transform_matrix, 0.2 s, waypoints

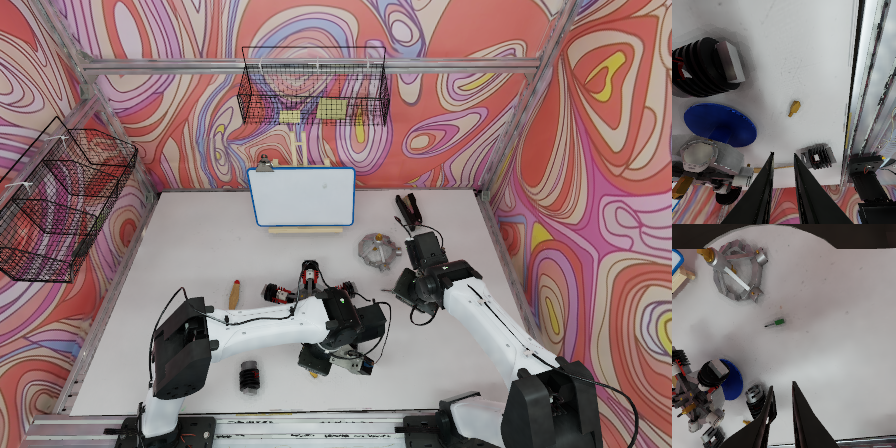R 270 -233 127, 35 11 -93, -45 -85 -27, 16. L 145 -7 94, 11 25 -96, -95 32 -3, 19. Camera -124 -58 881, 64 0 -77, -1 -100 0
right matrix: 0.822 -0.447 0.353 0.270 -0.510 -0.854 0.106 -0.233 0.254 -0.267 -0.930 0.127; gripper: 0.016
left matrix: -0.299 -0.947 0.114 0.145 -0.916 0.319 0.246 -0.007 -0.269 -0.031 -0.963 0.094; gripper: 0.019

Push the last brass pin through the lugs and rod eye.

right matrix: 0.822 -0.446 0.353 0.270 -0.509 -0.854 0.107 -0.233 0.254 -0.268 -0.929 0.127; gripper: 0.015
left matrix: -0.474 -0.865 0.166 0.135 -0.822 0.502 0.268 -0.010 -0.315 -0.009 -0.949 0.072
